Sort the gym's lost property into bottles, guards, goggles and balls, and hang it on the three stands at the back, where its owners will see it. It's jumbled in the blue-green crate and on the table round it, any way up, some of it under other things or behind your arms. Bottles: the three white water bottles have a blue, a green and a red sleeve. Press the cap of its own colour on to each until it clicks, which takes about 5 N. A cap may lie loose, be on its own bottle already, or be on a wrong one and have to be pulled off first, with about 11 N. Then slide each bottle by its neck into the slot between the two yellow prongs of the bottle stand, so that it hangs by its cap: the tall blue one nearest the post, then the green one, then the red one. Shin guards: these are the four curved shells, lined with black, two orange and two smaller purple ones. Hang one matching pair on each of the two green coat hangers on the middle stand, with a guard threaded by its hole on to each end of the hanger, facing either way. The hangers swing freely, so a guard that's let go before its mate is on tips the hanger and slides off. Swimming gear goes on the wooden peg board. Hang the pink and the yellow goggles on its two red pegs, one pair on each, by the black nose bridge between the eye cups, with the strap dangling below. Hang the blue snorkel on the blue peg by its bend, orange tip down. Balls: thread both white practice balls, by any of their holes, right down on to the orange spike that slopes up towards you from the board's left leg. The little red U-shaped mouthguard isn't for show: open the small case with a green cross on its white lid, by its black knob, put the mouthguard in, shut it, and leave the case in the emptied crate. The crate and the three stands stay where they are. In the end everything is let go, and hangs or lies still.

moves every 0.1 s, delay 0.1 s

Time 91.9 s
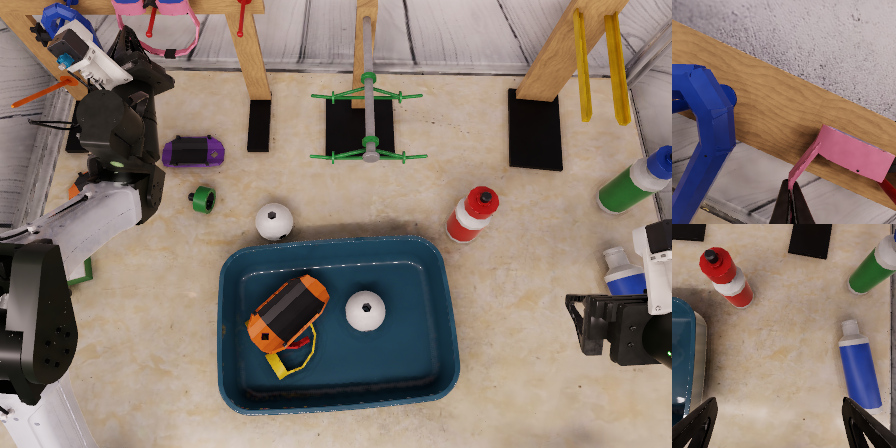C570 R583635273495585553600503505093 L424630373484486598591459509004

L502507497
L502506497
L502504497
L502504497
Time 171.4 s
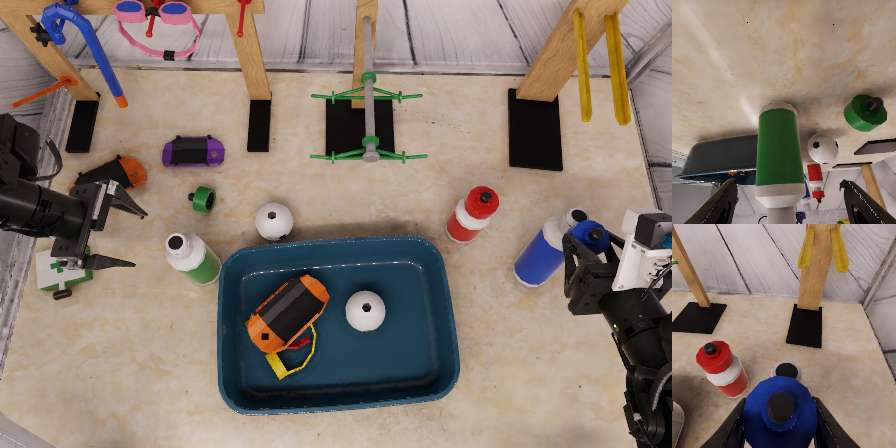C570 R582639294493542590600502507046 L427660301552585498515493599076

L514492554519504516500
L516494555519503514500
L514494546517502509500
L513500539514501503500
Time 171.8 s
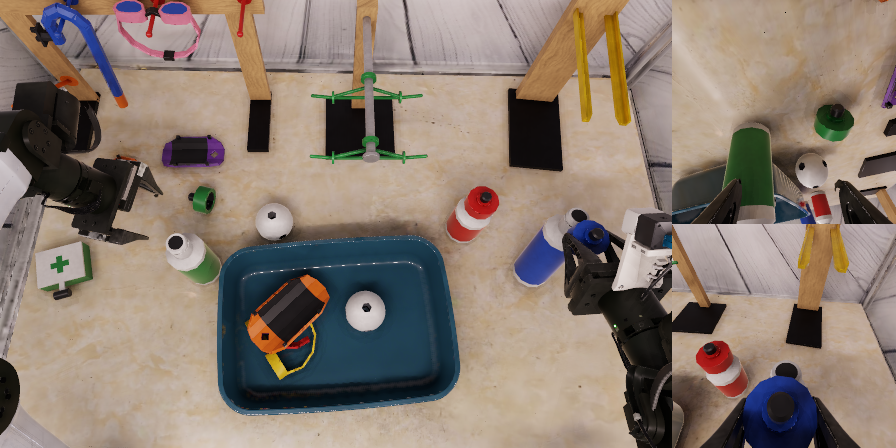C570 R582639294493542590600502507046 L430661311533594505525486596071

L512504533512500499500
L512506530511499497500
L514507526509500496500
L516506523508501495500
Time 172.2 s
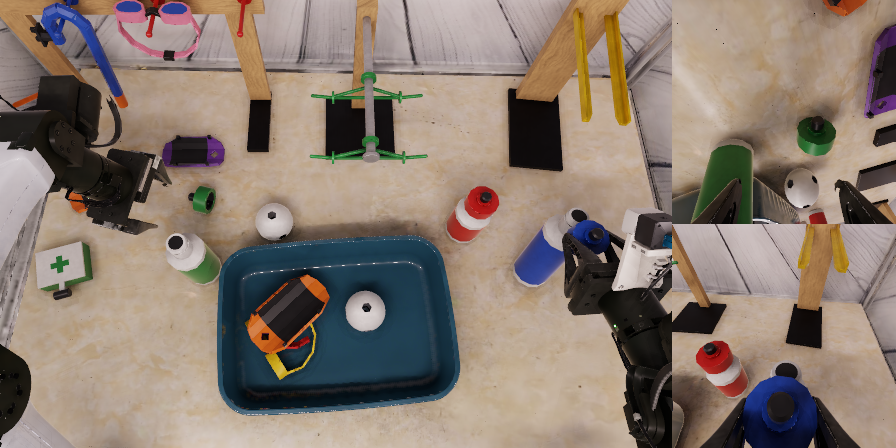C570 R582639294493542590600502507046 L431664316526596510526483595071

L517504522508501494500
L516503520508501494500
L515502519507501494500
L515502519507502493500
